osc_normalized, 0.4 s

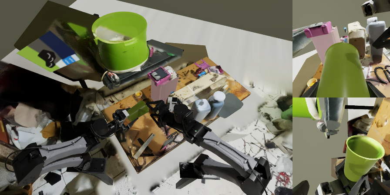R 214 -33 281, 54 80 -27, -14 -24 -96, 92. L 219 63 215, 66 -75 -4, -74 -64 -22, 65. Camera -190 -31 993, 55 3 -83, 5 -100 0

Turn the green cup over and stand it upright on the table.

[0.000, 0.000, 0.000, 0.000, 0.000, 0.000, -1.00, -0.002, 0.001, 0.018, -0.014, -0.009, 0.001, 0.48]
